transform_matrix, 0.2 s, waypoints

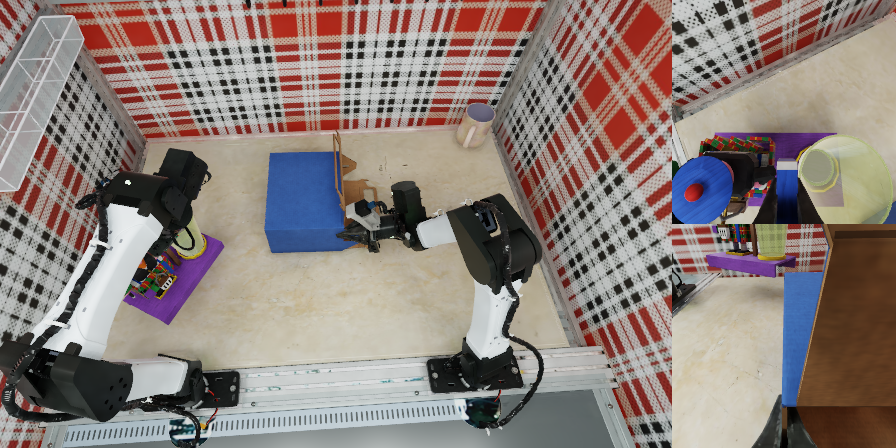R 329 -34 91, 2 97 -24, 100 -2 0, 2. L 261 342 259, 29 56 -78, 88 -48 -2, 12. Camera -111 3 874, 51 -3 -86, -6 -100 0
right matrix: 0.008 1.000 0.015 0.329 0.244 -0.017 0.970 -0.034 0.970 -0.004 -0.244 0.091; gripper: 0.002
left matrix: 0.379 0.880 0.288 0.261 0.678 -0.476 0.560 0.342 0.630 -0.017 -0.777 0.259; gripper: 0.012

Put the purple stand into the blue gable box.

right matrix: 0.007 1.000 0.015 0.329 0.244 -0.016 0.970 -0.034 0.970 -0.003 -0.244 0.091; gripper: 0.000
left matrix: 0.342 0.890 0.302 0.269 0.666 -0.456 0.590 0.343 0.663 0.000 -0.749 0.260; gripper: 0.000
